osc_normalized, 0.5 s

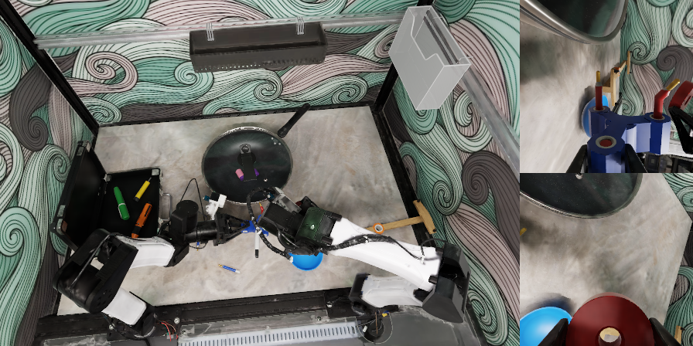R 217 -152 194, 66 -16 -73, 42 -72 54, 60. L 226 8 104, 14 -94 -30, 1 -30 95, 26. Camera -116 -31 968, 52 -2 -86, -9 -100 -3

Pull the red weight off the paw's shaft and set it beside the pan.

[0.306, -0.192, -0.113, 0.256, 0.151, -0.053, 0.61, 0.003, -0.002, -0.001, 0.002, -0.004, -0.004, 1.00]
